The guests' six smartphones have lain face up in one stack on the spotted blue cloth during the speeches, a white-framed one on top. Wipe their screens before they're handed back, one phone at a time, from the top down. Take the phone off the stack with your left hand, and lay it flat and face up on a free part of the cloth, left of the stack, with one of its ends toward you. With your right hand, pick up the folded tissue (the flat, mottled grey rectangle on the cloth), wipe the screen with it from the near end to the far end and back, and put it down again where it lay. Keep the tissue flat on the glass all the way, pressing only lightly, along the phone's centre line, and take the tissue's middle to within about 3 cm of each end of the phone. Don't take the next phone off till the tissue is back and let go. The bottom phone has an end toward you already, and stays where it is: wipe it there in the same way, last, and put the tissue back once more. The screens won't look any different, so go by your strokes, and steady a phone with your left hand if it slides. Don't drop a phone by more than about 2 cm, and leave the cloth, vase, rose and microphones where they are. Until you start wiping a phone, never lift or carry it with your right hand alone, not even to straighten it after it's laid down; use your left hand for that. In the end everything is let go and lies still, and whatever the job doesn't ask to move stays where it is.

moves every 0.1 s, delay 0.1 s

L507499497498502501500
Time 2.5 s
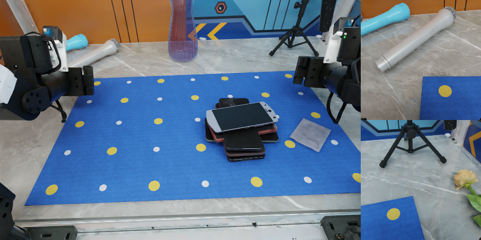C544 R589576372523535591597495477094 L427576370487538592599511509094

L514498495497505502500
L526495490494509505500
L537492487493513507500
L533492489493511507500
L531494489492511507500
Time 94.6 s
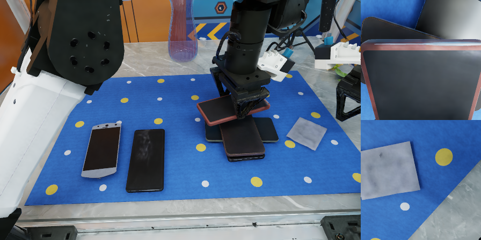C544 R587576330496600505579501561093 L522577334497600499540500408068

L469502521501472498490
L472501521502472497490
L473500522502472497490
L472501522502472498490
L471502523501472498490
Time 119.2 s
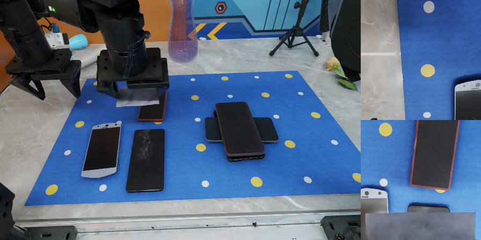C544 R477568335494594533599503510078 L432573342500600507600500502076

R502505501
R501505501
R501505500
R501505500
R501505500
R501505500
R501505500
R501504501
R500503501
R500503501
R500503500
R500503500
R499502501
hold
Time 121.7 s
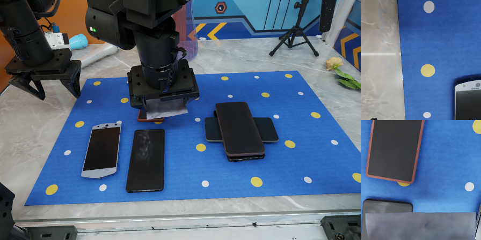C544 R493573334497595532598497518078 L432573342500600507600500502076

R535494497501486505490 L515499498
R522492499500489505490 L513499498
R520490500501489506490 L520499497
R524492499501488506490 L529498497501498499500
R537496496500487504490 L538497496
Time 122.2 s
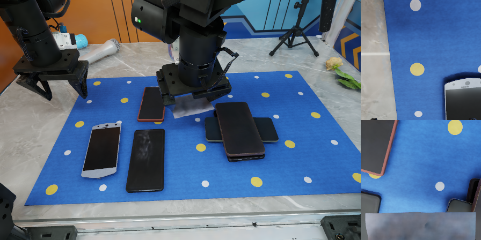C544 R507575334493595531596498529078 L439573341501600507600499500076

R525492498500489504490 L527498497
R521492499501488505490 L527497498501496498505
R524495497501487505490 L532496499501496498505
R535499494500486504490 L542496498501497498500
R525495497500489504490 L534496500501498498500
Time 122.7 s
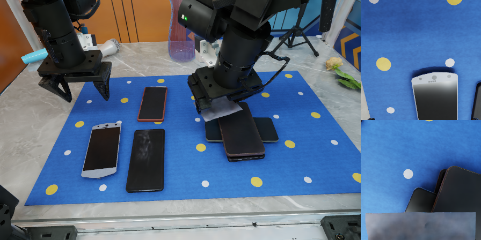C544 R524576333490595529592498539078 L454573338503600507600498498080

R522494497501487504490 L533497501500496498500
R525496496501486504490 L535497501500495498500
R535499493500485504490 L544497501500496498500
R525497496501488504490 L535498500500497498500
R522497496501486504490 L534498500500496498500
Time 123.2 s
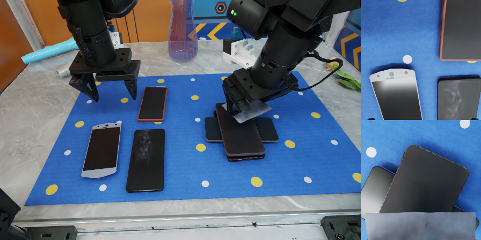C544 R537576334487595528589498546078 L467572337504600507600496498080

R524499495501485504490 L536498500500496498500
R534500494500485503490 L545497500501497498500
R524498494501487504490 L536498499500497498500
R522498493501485504490 L534498499500496498506
R525501490500484503490 L536498499500496498506
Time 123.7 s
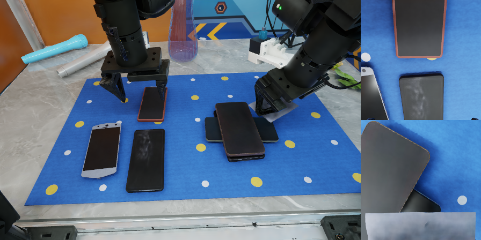C544 R549577334484595528583498556078 L480571336506600507600494499083

R534502490499484503490 L544498499500497498500
R523500491499486503490 L536499498
R521502489499484503490 L534499498500497499500
R523503488500482504490 L536499497500497499500
R532504488500482504490 L544499498500497498500
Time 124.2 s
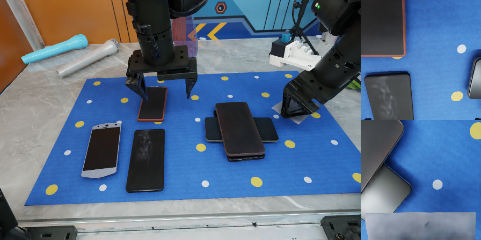C544 R563578334482595525577498563078 L494570336508599507600492500086

R521502489500484504490 L535500497
R507512490500485504490 L533501497499497499505
R499524490500487504490 L535500496499497500505
R500532491500490505490 L541500497
R500525497501493505490 L534502495499498500500
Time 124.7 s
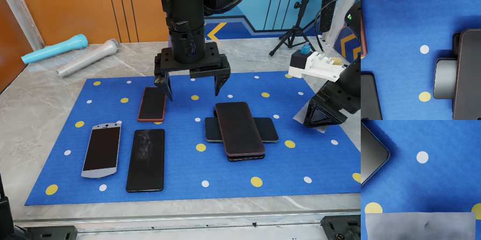C544 R572586330481596520570500571078 L510570336511599508599489500090

R496515503504494505490 L527503495499498500500
R493509505505495505490 L521502497
R492508503504496505490 L521501498
R492508501502497505490 L519502498
R493506500502498505490 L516503496
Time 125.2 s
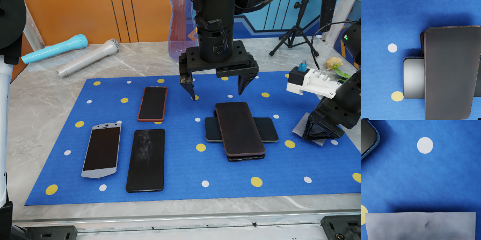C544 R573592331480596521568498574078 L519569335512599508599488501090

R493505500502498505490 L513504497
R492504499502498505490 L512504498
R492504499501498505490 L512504498500499500500
R493505498501498505504 L512504498
R493504498501498505490 L512504498
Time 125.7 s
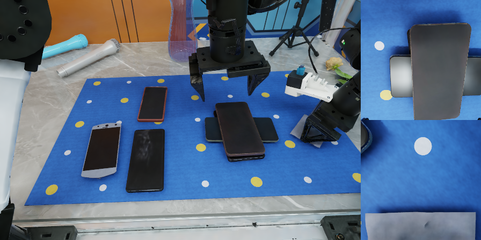C544 R573594332480596522568498573078 L523569334512599507599488502090

R493503497501498505493 L511504499
R492501498501498505493 L507504499
R492500497500498505493 L504504499
R492500497500498505490 L504504499
R493499496500498505490 L504504499
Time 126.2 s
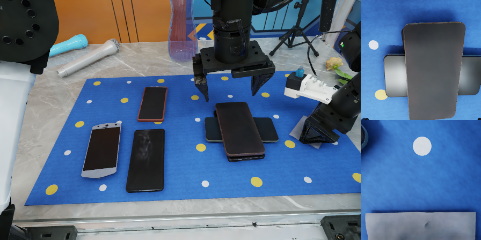C544 R573595332480595522568497574078 L524569334512599508599487502090

R493499496500498505490 L504504500
R493499497500498505490 L504503500
R496499498500499503490 L503502500
R498498499
hold
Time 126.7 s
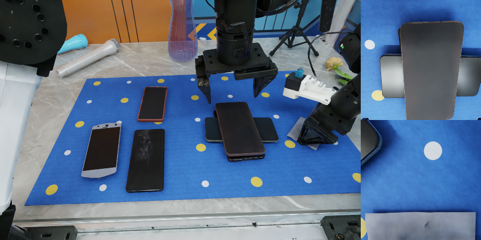C544 R571595331475595521567500575078 L526570333512599507599488502090

hold
hold
hold
hold
hold
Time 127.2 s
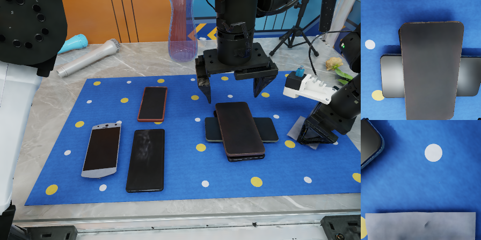C544 R571594331475594522566500575078 L525570334512599508599488502090

hold
hold
hold
hold
R501501500500500500517
R500501500500500500517
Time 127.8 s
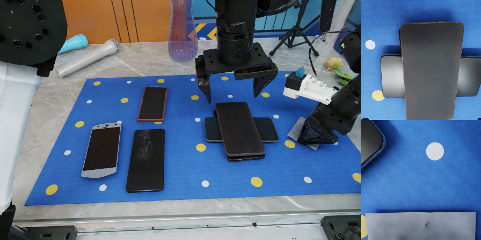C544 R571594331475594521567501575082 L525570334512599508599488502090

R500501500500500500512
hold
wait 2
R500490501 L505500500
R500480501 L510500499
R501465502 L515500498
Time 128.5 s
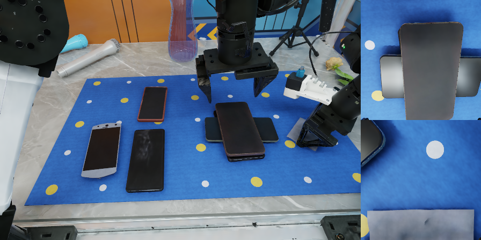C544 R571592330475595521567501575093 L528570334512599508599487502090

R502457504 L514501496
R502463502 L510500496
R505473497496502498500 L503500497
R508480493492504496500
R508485496493504496500 L497500499
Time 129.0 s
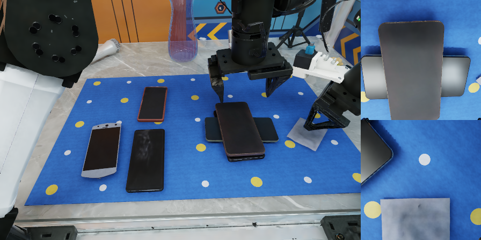C544 R572581331476595521567500574093 L531570333512599508599488502090

R512488497491507493500
R514493496489509492500
R515493497489510491500
R514493497490510491500
R513493497491509492500
